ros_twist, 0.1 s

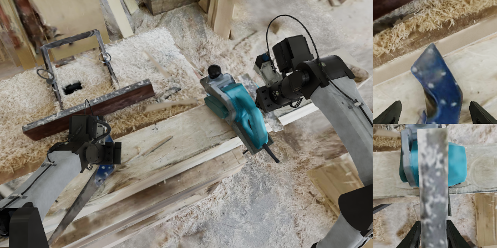R 427 -206 199, 32 13 -94, 31 -95 -2, 34. L 363 292 37, 35 -1 -94, -6 -100 -2, 89. Camera 64 43 806, 45 -3 -89, -7 -100 0

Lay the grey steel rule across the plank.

right_twist: {linear: {x: -0.044, y: 0.140, z: 0.002}, angular: {x: -0.01, y: -0.01, z: 0.06}}
right_gripper: {position: 0.000}
left_twist: {linear: {x: -0.060, y: 0.082, z: 0.073}, angular: {x: 0.02, y: -0.09, z: 0.22}}
left_gripper: {position: 0.090}
